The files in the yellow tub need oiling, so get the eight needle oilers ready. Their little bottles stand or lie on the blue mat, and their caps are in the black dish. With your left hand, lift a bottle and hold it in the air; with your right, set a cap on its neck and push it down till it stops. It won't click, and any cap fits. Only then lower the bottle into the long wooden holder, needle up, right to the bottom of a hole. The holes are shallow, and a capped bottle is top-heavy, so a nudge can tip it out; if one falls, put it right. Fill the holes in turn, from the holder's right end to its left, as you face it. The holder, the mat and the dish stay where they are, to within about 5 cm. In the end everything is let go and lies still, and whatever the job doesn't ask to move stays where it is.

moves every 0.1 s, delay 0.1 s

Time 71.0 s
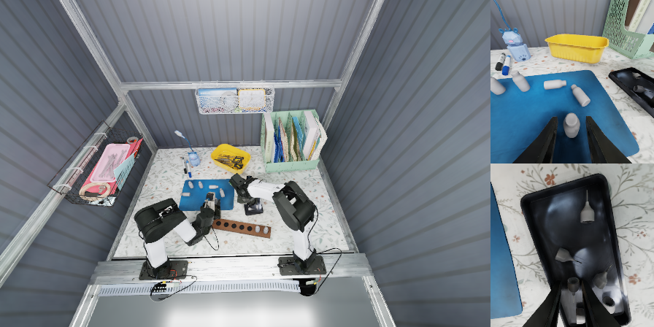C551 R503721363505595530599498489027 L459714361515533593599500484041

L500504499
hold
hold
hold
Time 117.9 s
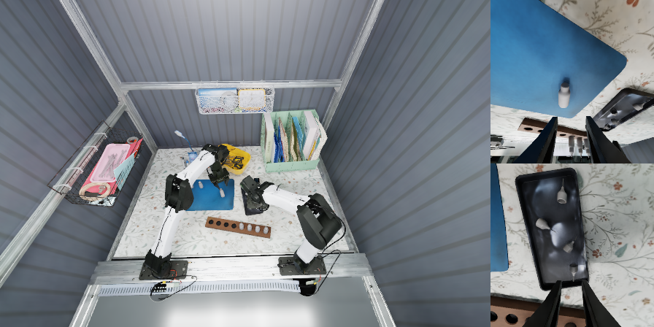C551 R514711353501595531600499501027 L467709377513597482589496546041

L496501492494498501500
L495501491494498501500
L495501491494498501500
L496501491494499501500
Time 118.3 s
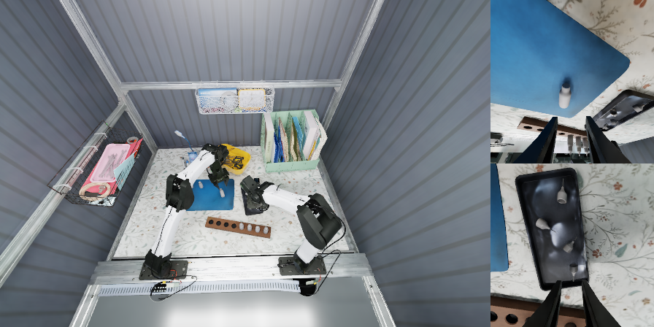C551 R514711353501595531600499501027 L467709377514597481588497547041

L495502492495499501500
L496502493495499501500
L497503495496499501500
L498503495497500501500
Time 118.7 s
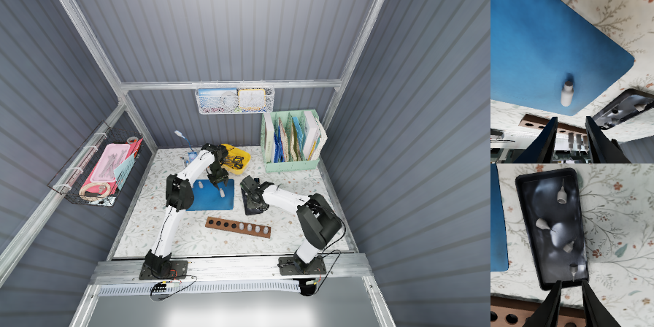C551 R514711353501595531600499501027 L467709376514597478588498548041

L498501496
L499499496
L499498496
L499498496
L499498497
L499498497
L499498496
L499498496
L499498497
L498498497
L498498497
L498499497
L498499497
L498498497
L498499497
L499499496
R500500501500499500500 L499503499500500500500
R500501502 L499507502501500499500
R500501504500498501500 L498513503
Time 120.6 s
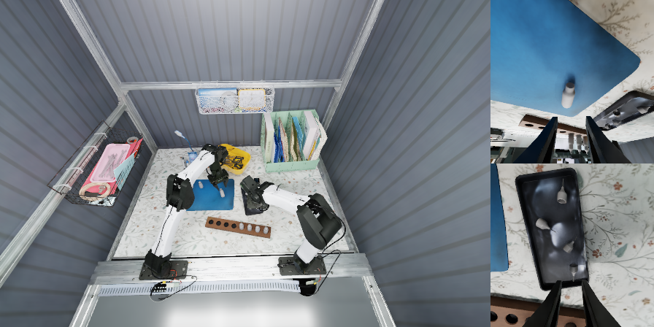C551 R514711353501595531600499501027 L466710376513596476587500549041

R500501506 L500515506504500498500
R499506506501498502500 L502516511506499497500
R499511506 L505515517509499496500
R499516504 L509511525513499494500
